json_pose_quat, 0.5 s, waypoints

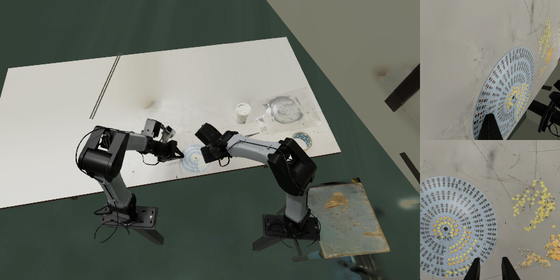R 270 10 47, 30 17 -94, 43 -90 -3, 24. L 270 139 14, 11 -71 -70, 5 -70 72, 0. Camera -182 4 1000, 48 1 -88, 6 -100 2
{"right": {"position": [0.270, 0.010, 0.047], "rotation": [0.054, -0.961, -0.214, -0.168], "gripper": 0.024}, "left": {"position": [0.270, 0.139, 0.014], "rotation": [0.387, 0.920, 0.046, 0.040], "gripper": 0.000}}

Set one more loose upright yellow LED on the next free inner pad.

{"right": {"position": [0.289, 0.009, 0.065], "rotation": [0.103, -0.873, -0.445, -0.169], "gripper": 0.025}, "left": {"position": [0.269, 0.139, 0.014], "rotation": [0.388, 0.920, 0.046, 0.040]}}
